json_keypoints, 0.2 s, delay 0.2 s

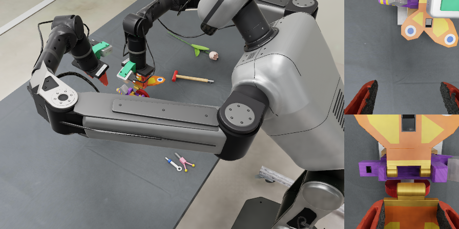R 436 -19 171, 0 8 -100, 100 -9 -1, 43. L 488 129 276, 1 -27 -96, -100 8 -3, 53. Camera -115 694 983, 34 -58 -74, -86 -50 0
{"right": {"points": [436.1, -28.7, 290.5, 404.8, -15.8, 171.2, 467.2, -21.3, 170.7]}, "left": {"points": [487.8, 162.1, 391.8, 451.8, 132.0, 275.4, 525.0, 126.5, 277.4]}}

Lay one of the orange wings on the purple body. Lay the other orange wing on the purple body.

{"right": {"points": [437.1, -22.3, 286.5, 426.1, -15.0, 166.8, 446.0, -16.6, 166.6]}, "left": {"points": [487.6, 162.0, 391.8, 451.2, 132.0, 275.3, 525.3, 126.4, 277.3]}}
